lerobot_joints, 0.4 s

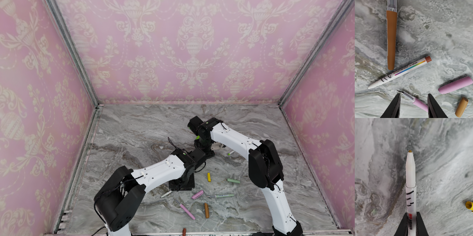R joints 37 133 112 -68 0 109, 361 -35 32, 0 1 -100, -96 -29 -1, 9. L joints -49 100 69 -59 0 -48, 201 74 53, 0 0 -100, 1 -100 0, 34. Camera -93 111 891, 63 -3 -78, -2 -100 2
{"right_j1.pos": 36.5, "right_j2.pos": 132.8, "right_j3.pos": 111.9, "right_j4.pos": -68.3, "right_j5.pos": -0.1, "right_j6.pos": 109.4, "right_grip.pos": 10, "left_j1.pos": -48.8, "left_j2.pos": 99.9, "left_j3.pos": 68.7, "left_j4.pos": -58.6, "left_j5.pos": 0.3, "left_j6.pos": -48.3, "left_grip.pos": 37}

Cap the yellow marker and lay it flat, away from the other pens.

{"right_j1.pos": 36.5, "right_j2.pos": 116.2, "right_j3.pos": 95.2, "right_j4.pos": -63.9, "right_j5.pos": 0.9, "right_j6.pos": 96.6, "right_grip.pos": 3, "left_j1.pos": -48.8, "left_j2.pos": 99.9, "left_j3.pos": 68.7, "left_j4.pos": -58.6, "left_j5.pos": 0.3, "left_j6.pos": -48.3, "left_grip.pos": 35}
